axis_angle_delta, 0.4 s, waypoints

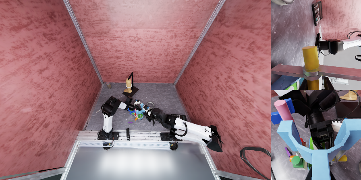R 173 -36 178, 51 67 -54, 81 -59 3, 14. L 232 -14 74, -34 -92 -18, -15 -14 98, 24. Camera -130 52 873, 64 0 -77, 1 -100 1

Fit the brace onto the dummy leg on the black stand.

right position: 0.0 0.0 0.0; rotation: 0.19 -0.97 0.18 0.4; gripper: 0.0
left position: 0.6 1.6 -0.1; rotation: 0.83 0.33 0.45 1.1; gripper: 2.3
